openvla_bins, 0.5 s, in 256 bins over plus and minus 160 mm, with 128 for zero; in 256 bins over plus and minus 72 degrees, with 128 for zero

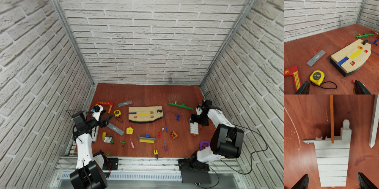R 430 224 907, 0 52 86, 98 16 -10, 76. L -239 135 791, 62 -40 68, 78 45 -45, 68. Camera 915, 2 -62 -79

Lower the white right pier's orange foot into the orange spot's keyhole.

128 128 128 128 128 128 209 126 130 127 130 127 128 188
